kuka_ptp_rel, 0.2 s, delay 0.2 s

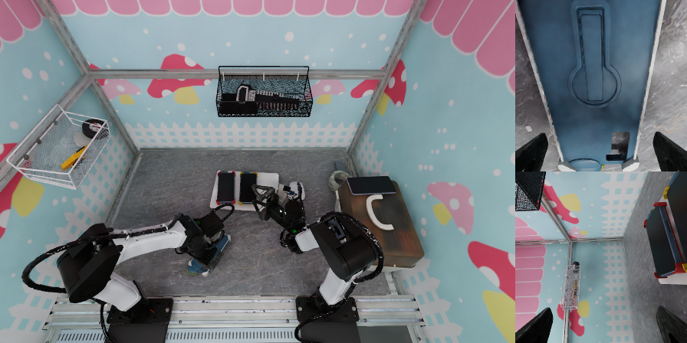R joints 26 97 25 71 -20 90, 352 -69 172, 69 72 -2, -2 -1 -100, 98. L joints -48 91 48 -46 0 -18, 168 118 30, 0 -2 -100, -50 -87 2, 100. Camera -115 -71 896, 63 -1 -78, -1 -100 1

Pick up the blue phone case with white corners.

R: GRIP(98.9)
L: PTP_REL {A1 -0.10, A2 0.32, A3 -0.43, A4 0.77, A5 0.00, A6 -0.10}
L: GRIP(99.5)
